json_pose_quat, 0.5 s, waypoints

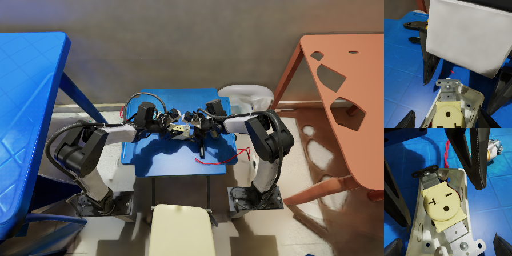R 319 -32 40, 14 79 -59, 99 -17 2, 91. L 321 14 72, 26 -81 -52, -96 -29 -1, 61. Camera -159 -20 910, 49 -3 -87, -4 -100 1
{"right": {"position": [0.319, -0.032, 0.040], "rotation": [0.286, -0.678, -0.579, -0.350], "gripper": 0.091}, "left": {"position": [0.321, 0.014, 0.072], "rotation": [0.288, 0.700, -0.520, 0.396], "gripper": 0.061}}

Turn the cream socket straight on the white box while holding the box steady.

{"right": {"position": [0.312, -0.034, 0.027], "rotation": [0.288, -0.687, -0.578, -0.333], "gripper": 0.092}, "left": {"position": [0.320, 0.017, 0.061], "rotation": [0.284, 0.713, -0.514, 0.383], "gripper": 0.060}}
